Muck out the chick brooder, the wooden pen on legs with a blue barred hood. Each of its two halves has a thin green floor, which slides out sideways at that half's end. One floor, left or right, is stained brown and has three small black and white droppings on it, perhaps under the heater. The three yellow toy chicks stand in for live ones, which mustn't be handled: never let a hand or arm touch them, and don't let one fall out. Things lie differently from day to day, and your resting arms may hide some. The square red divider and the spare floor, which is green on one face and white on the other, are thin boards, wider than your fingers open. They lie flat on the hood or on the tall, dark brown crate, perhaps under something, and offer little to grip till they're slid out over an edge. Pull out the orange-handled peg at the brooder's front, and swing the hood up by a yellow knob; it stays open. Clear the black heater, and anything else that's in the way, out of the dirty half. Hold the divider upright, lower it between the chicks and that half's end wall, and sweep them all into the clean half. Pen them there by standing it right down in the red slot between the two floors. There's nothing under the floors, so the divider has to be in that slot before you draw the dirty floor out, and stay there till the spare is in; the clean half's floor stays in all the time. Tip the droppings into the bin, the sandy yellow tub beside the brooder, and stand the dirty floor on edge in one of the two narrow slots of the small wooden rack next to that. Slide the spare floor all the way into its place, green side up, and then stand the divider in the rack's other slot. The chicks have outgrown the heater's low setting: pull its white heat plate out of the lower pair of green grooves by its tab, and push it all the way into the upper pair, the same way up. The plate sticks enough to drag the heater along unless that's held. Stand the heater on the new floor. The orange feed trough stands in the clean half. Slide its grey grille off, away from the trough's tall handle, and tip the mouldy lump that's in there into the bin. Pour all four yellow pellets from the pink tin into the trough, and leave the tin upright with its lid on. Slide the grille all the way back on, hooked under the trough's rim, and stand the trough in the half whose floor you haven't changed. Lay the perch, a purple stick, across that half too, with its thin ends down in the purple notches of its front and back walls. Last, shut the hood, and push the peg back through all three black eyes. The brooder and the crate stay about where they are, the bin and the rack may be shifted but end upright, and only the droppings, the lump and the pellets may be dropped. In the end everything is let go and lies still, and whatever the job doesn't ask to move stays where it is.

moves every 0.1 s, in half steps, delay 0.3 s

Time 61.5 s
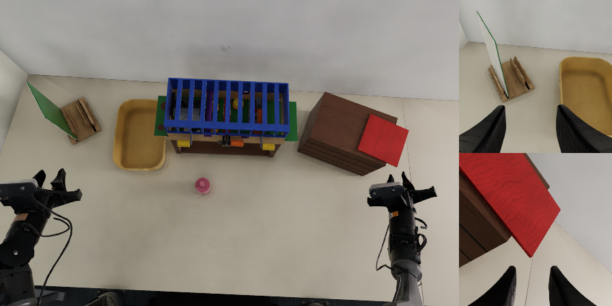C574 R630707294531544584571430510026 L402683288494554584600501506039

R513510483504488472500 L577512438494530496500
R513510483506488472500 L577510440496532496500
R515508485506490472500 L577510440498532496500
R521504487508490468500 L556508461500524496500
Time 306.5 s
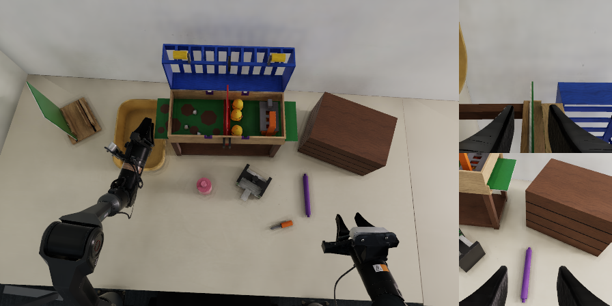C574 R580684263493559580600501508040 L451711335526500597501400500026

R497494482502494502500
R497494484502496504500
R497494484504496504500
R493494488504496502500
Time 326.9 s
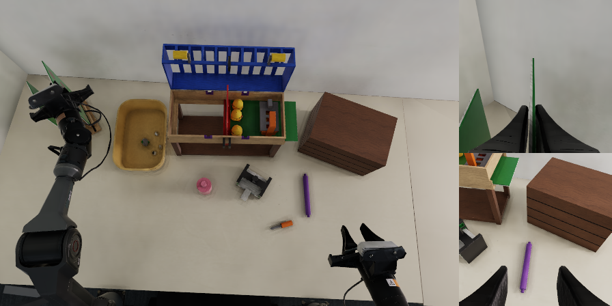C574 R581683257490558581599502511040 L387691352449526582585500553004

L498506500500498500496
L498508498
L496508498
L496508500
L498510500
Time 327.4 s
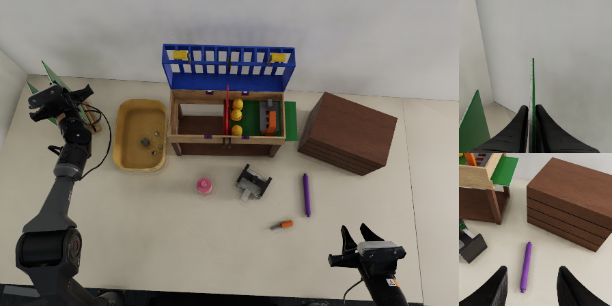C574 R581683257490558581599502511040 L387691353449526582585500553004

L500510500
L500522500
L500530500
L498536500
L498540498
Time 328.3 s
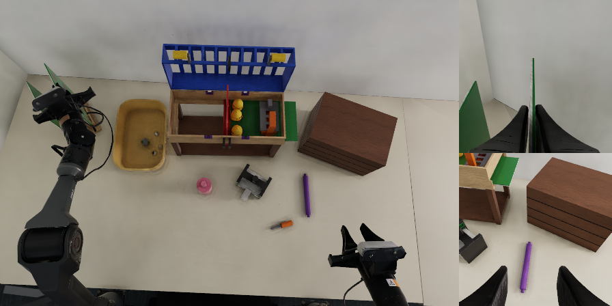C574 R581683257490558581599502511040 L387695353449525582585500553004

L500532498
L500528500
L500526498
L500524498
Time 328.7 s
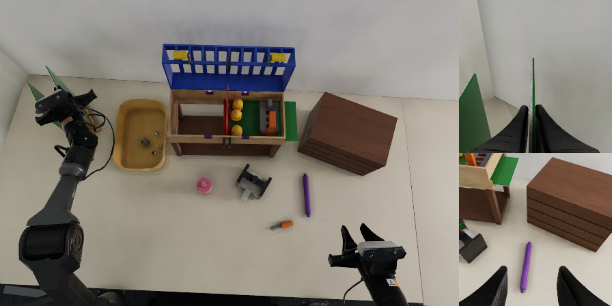C574 R581683257490558581599502511040 L387699353449525582585500553004

L500518498
L500514498
L500510498
L500510498
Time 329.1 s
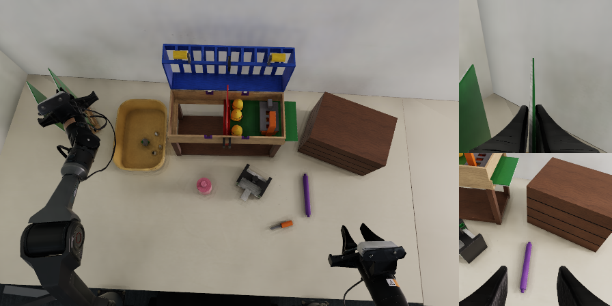C574 R581683257490558581599502511040 L387701353449525582585500553004

L500510498
L500510498
L500508498
L500504498
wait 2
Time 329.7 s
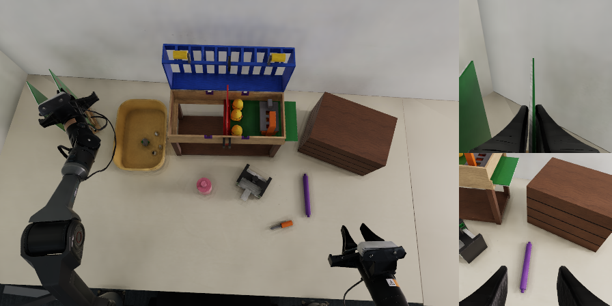C574 R581683257490558581599502511040 L387702353448526582585500553004

L500502498500498500522
L500502498500498500522
L500502498500498500515
hold
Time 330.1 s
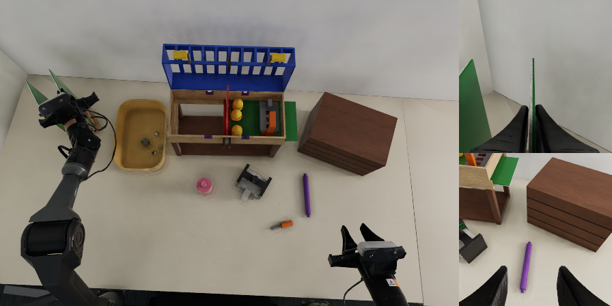C574 R581683257490558581599502511040 L387702353448526582584500554010

hold
L502502500
L502502500
L502470502
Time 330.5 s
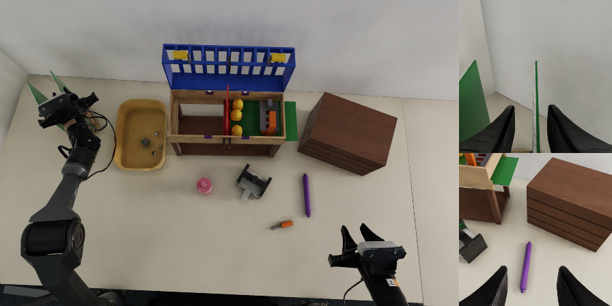C574 R581683257490558581599502511040 L386702352448525581584500554024

L502436502500502500500
L502438502
L504450504
L491456482
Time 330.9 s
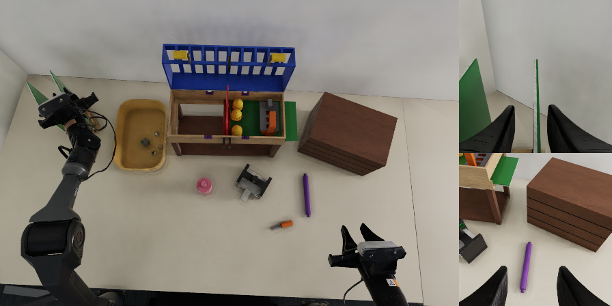C574 R581683257490558581599502511040 L386701352447527580583501555024

L476456459
L476458457
L461464454
L460474456
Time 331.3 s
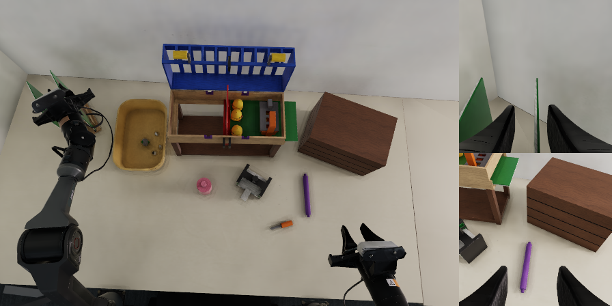C574 R581683257490558581599502511040 L386695351448526581584500554024

L462482458
L475486473
L481500491
L484510505
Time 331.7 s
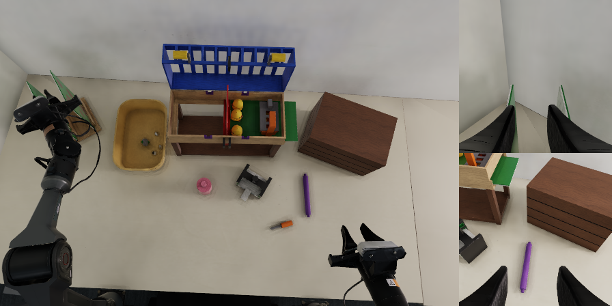C574 R581683257490558581599502511040 L380690343447526581584500555024

L486516509
L487522511
L486520509
L486516509
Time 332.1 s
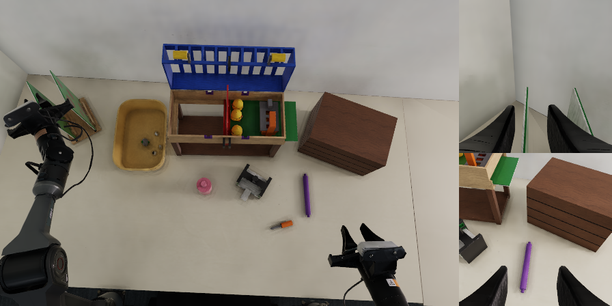C574 R581683257490558581599502511040 L376689341447525581584499554024

L486512509
L486512509
L488508509
L492502508
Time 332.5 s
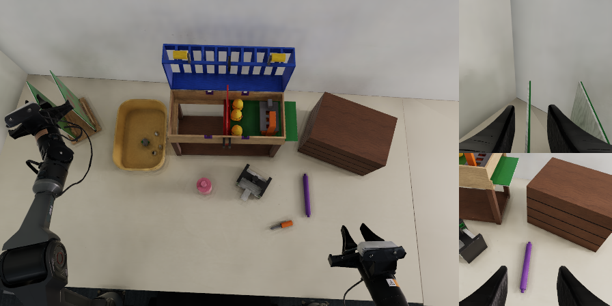C574 R581683257490558581599502511040 L374694342448526581584500554024

L494498506
L494494506
L494492506
L494492504
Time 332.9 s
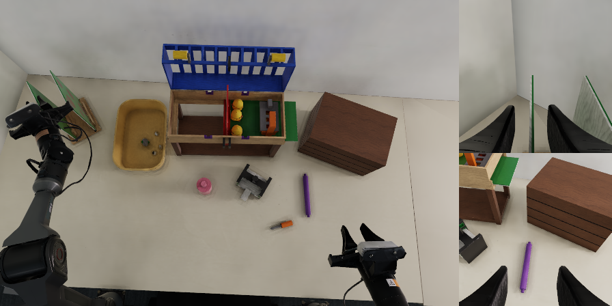C574 R581683257490558581599502511040 L373696342448526581584500554024

L496492504
L496496502
L498498502
hold
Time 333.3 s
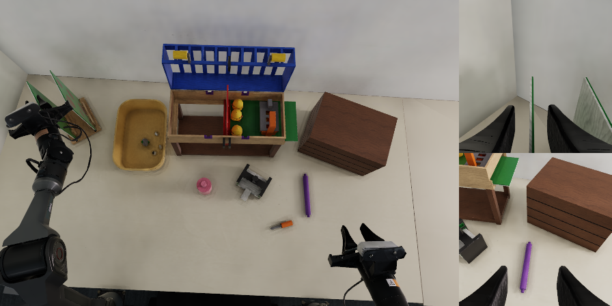C574 R581683257490558581599502511040 L373695342448526582584500554024

hold
hold
hold
L502512502500498500500
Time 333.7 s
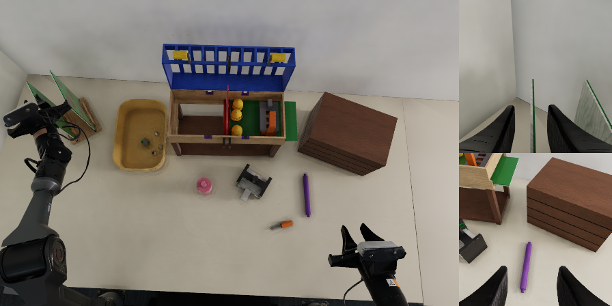C574 R581683257490558581599502511040 L373695343448526582585499553024

L500522502
L500526502
L498520500
L500518498
L500520496
L500522496
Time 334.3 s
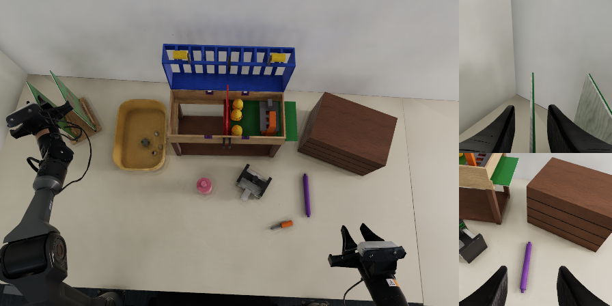C574 R581683257490558581599502511040 L372698343448526582584499554024

L502524496
L502522496
L502516496
L502510496
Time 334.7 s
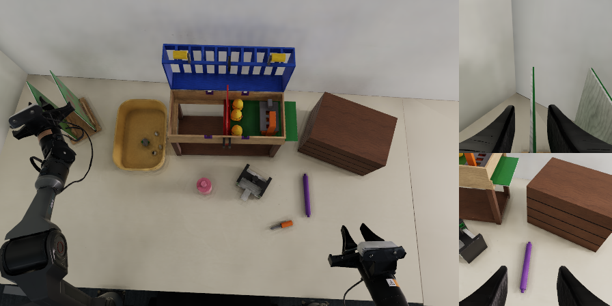C574 R581683257490558581599502511040 L372701343448526581584499554024

L502506496
L502504496
L502504498
hold
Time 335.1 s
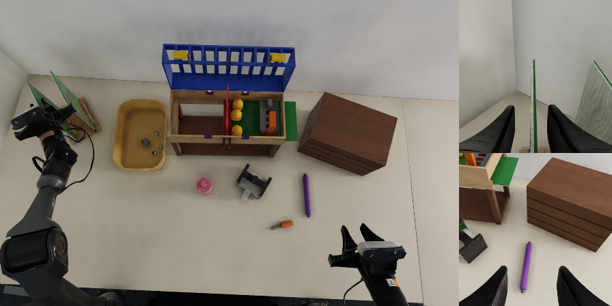C574 R581683257490558581599502511040 L372702343448526581584499554024

hold
hold
hold
hold
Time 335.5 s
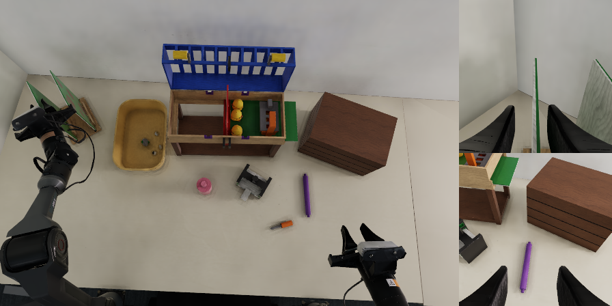C574 R581683257490558581599502511040 L372703343447526581584499555024

hold
L500500500500500500475
L500500500500500500475
L500500500500500500489
hold
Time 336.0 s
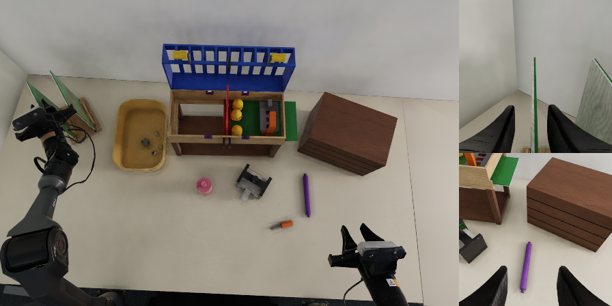C574 R581683257490558581599502511040 L372703343447526581584499555018

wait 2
L500474498
L500448498
L502426498
L500406498
L498418500
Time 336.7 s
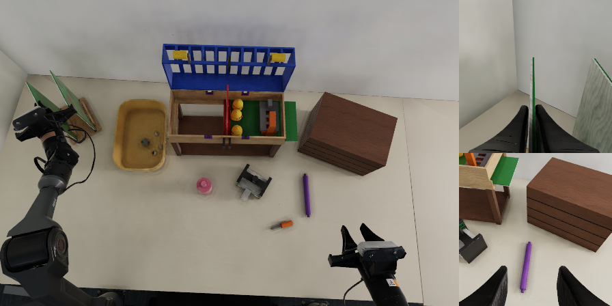C574 R581683257490558581599502511040 L372703343448526581584500554004

L500444500
L500468502
L502478502
L494440472510498501496
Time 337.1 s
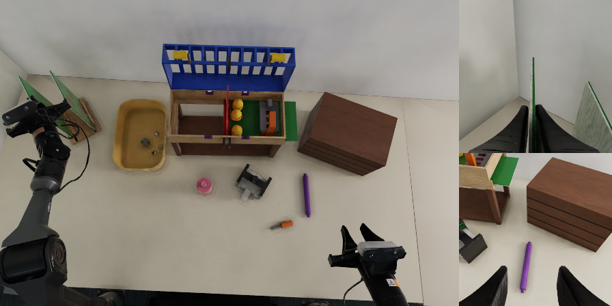C574 R581683257490558581599502511040 L372694343447527581584500555004

L487402443516494501496
L483380415522490503496
L479376401524488503496
L476388391526488501496
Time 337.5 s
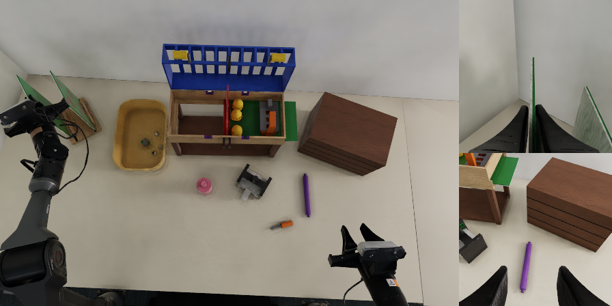C574 R581683257490558581599502511040 L373690341447525581584499555004

L476398387530486500496
L476418393538486494496
L479434405544488492496
L486456427547494485496
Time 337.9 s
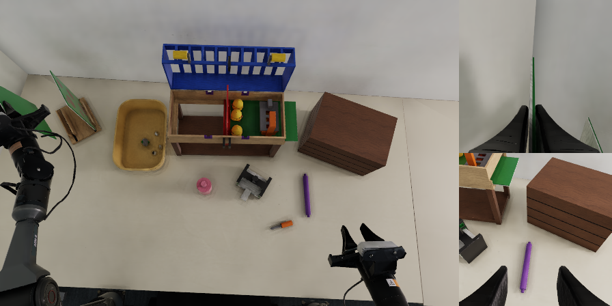C574 R581683257490558581599502511040 L371670326443515581581493558004

L493468444549500485496
L506478462547508483496
L515482473547514481496
L523488483543522480496
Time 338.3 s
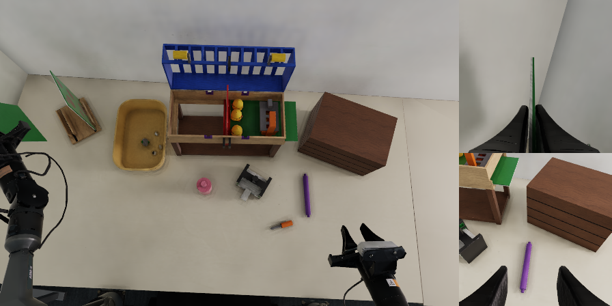C574 R581683257490558581599502511040 L368662312439501579576475559004

L529490488541526478496
L536494494537530476496
L542496496535532476496
L546500496531534474496
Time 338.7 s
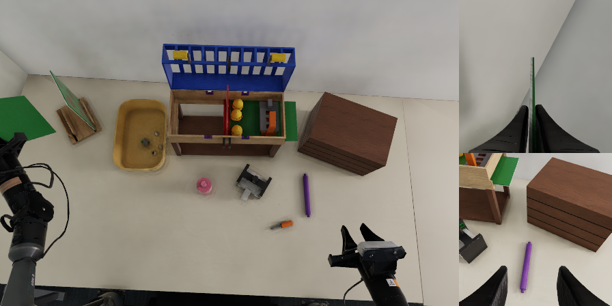C574 R581683257490558581599502511040 L371662309444490582576453545004

L548502497527534475496
L550506497523536473496
L552508495520536471496
L554512493518538469496
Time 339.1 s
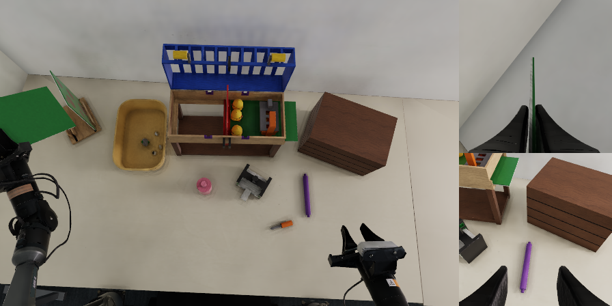C574 R581683257490558581599502511040 L379664309458483589572434521004

L556512493516538467496
L556514493512538467496
L556516491510538467496
L554520493506536466496
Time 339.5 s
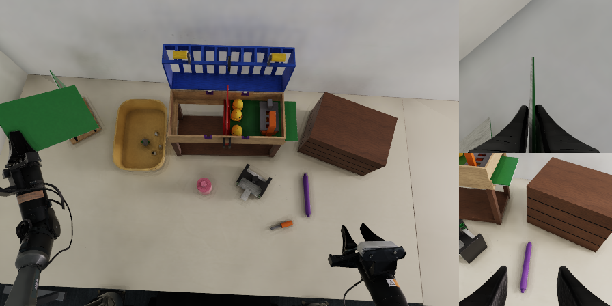C574 R581683257490558581599502511040 L387667309471481594563422504004

L554524497504536466496
L552532505500536464496
L549538513496536464496
L544550528492534464496
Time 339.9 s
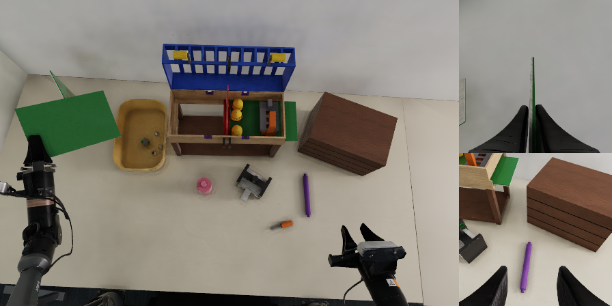C574 R581683257490558581599502511040 L396670308488482597546412489004

L540558540488534467496
L528540535493524476496
L520534541495518482496
L517536549495516486496
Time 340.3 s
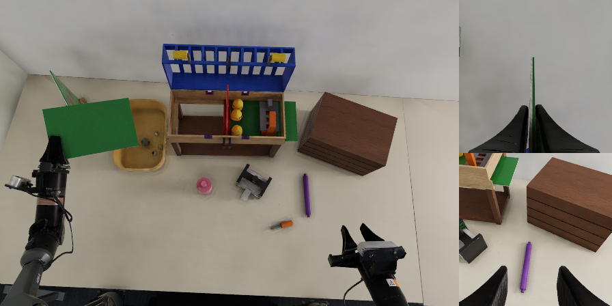C574 R581683257490558581599502511040 L405679312504488599522403487004

L517546561495516486496
L515536547495512490496
L516538545495512490496
L517542547495512490496
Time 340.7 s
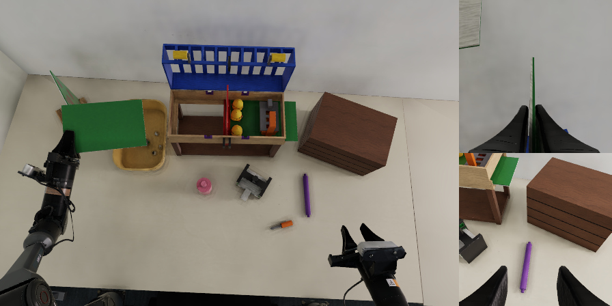C574 R581683257490558581599502511040 L408688319512493599512401491004

L517550551495512490496
L516540539498510492496
L516534533498508494496
L514528527500508494496
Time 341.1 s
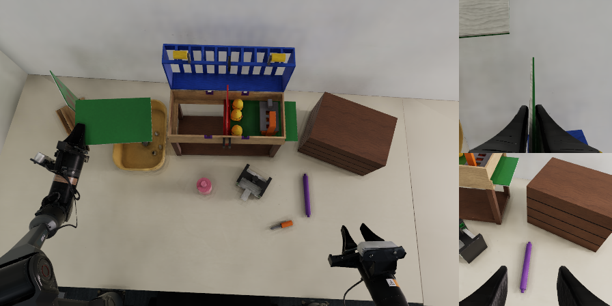C574 R581683257490558581599502511040 L410697327518497598507400496004

L513524525500508494496
L511520521500506494496
L511514517502506496496
L509508514502506496496
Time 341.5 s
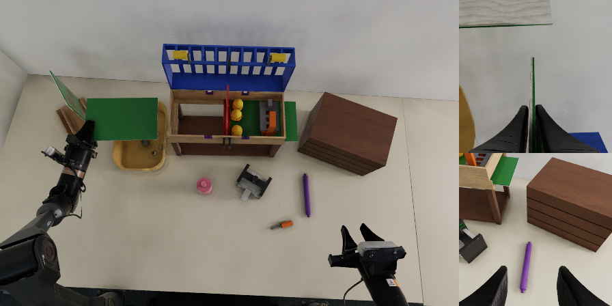C574 R581683257490558581599502511040 L412704331521500598504400499004

L509504512502504498496
L509504512
L507504512502504498496
L505506512
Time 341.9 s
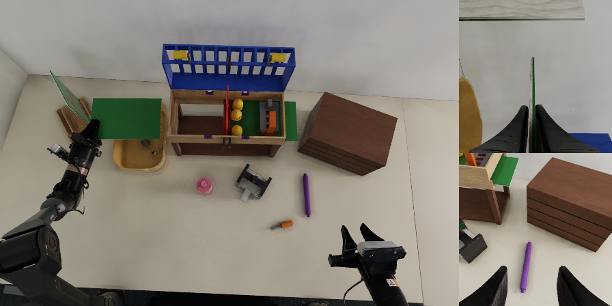C574 R581683257490558581599502511040 L414708333524502597502400502004

L503502510
L502496508
L502492504
L502490504
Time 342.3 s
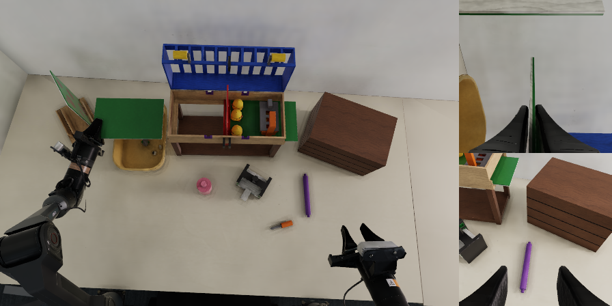C574 R581683257490558581599502511040 L415710335525503597501400503004

L502490504
L502490504
L500490502
L500494502
L498496500
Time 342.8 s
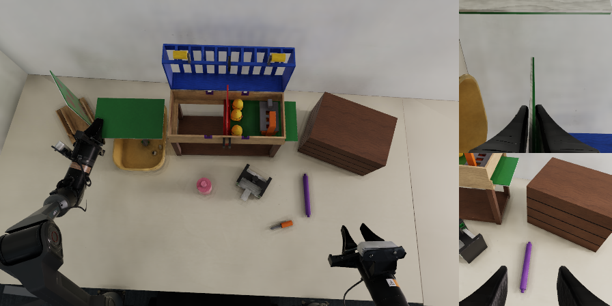C574 R581683257490558581599502511040 L415710335525502597501400502004

hold
hold
hold
L502498500500500498496
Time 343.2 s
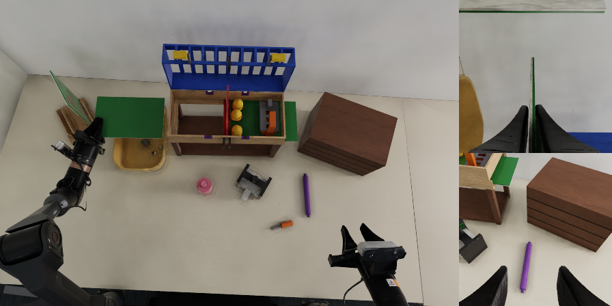C574 R581683257490558581599502511040 L415710335526501597501400501004

L504496500500502496496
L504496500
L504496500
L504496500
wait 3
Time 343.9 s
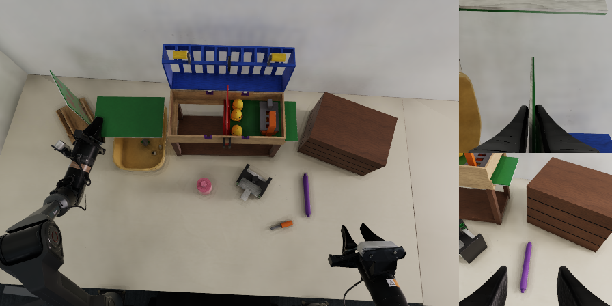C574 R581683257490558581599502511040 L415709335526501597499400501004

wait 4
L502498500
L506498500502500502496
L506498500
hold
L510500499
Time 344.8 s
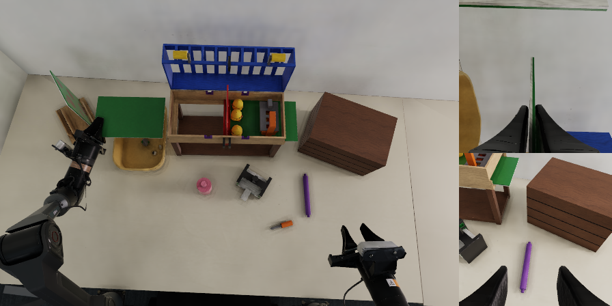C574 R581683257490558581599502511040 L416709335527501596499400501004

L520500499
L516502499
L516504497
L514506497
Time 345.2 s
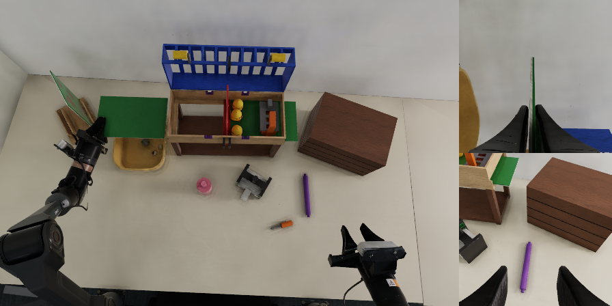C574 R581683257490558581599502511040 L418709336528500596499400500004

L514506497
L508506496
L506508496
L506510496
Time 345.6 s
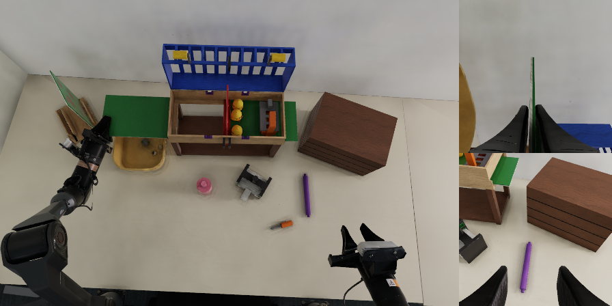C574 R581683257490558581599502511040 L422708336528499596499400499004

L510508495
L512508495
L506508496
L500508496
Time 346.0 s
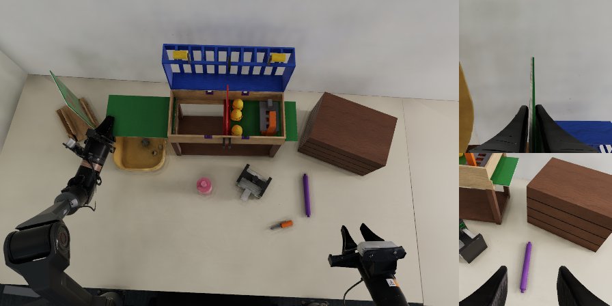C574 R581683257490558581599502511040 L425708336528499596499400499004

L494508496
L494510496
L494510496
L494510496
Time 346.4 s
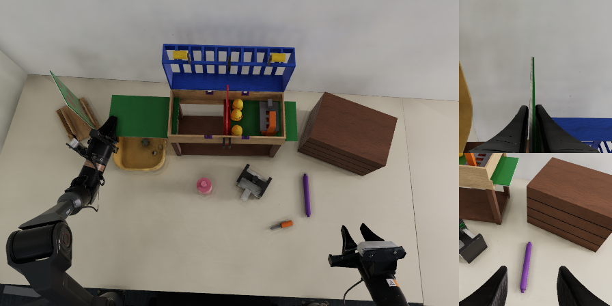C574 R581683257490558581599502511040 L426708336528499596500400499004

L494508498
L496504498
hold
hold
hold
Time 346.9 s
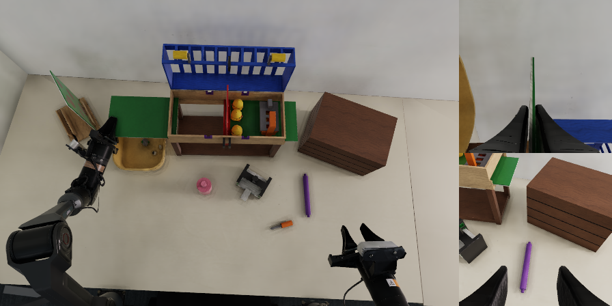C574 R581683257490558581599502511040 L426709336527500596500400500004

L530502500
L560504501
L554504501
L562504501498500502496
L568504500
L552506499
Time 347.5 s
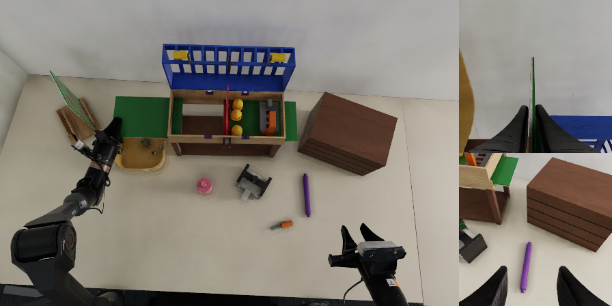C574 R581683257490558581599502511040 L431709335527500596500400500004

L554506499
L556506499500500502496
L562506501
L566508500
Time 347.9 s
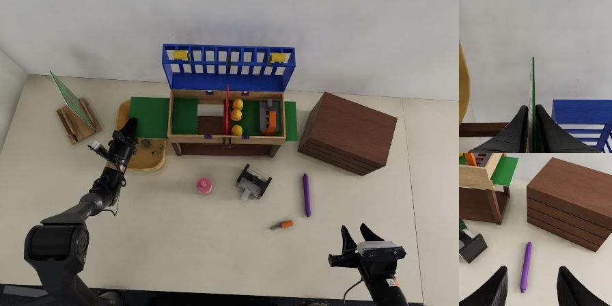C574 R581683257490558581599502511040 L441709335527500596501400500004

L546510501
L538510504
L536508504
L536508504
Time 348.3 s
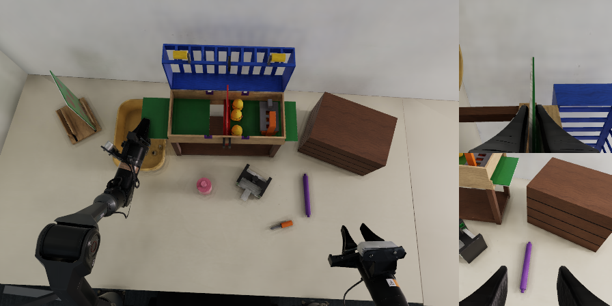C574 R581683257490558581599502511040 L450709335527500596502400499004

L532506504
L528506504
L526506505
L524506505
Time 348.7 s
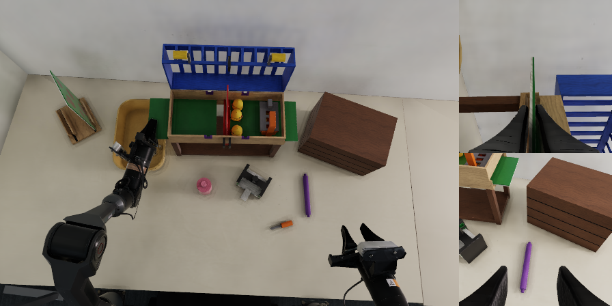C574 R581683257490558581599502511040 L455710335526500597502400500004

L526506505
L526506505
L520506505
L514506503
